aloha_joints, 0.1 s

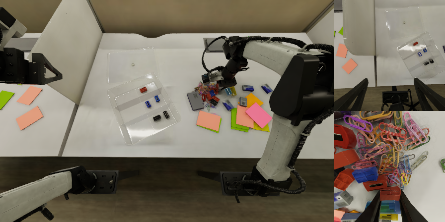R joints 6 132 105 -63 0 -89, 444 -264 15, 2 1 -100, 100 8 2, 35. L joints 12 77 97 -84 7 12, 275 348 296, 46 -2 -89, -3 -100 1, 94. Camera 57 5 554, 41 1 -91, 1 -100 -1
[0.206, 1.344, 1.695, -1.460, 0.118, 0.206, 1.00, 0.101, 2.299, 1.840, -1.092, -0.005, -1.550, 0.37]

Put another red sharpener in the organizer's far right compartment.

[0.206, 1.344, 1.695, -1.460, 0.118, 0.206, 1.00, 0.102, 2.117, 1.789, -1.095, -0.003, -1.550, 0.25]
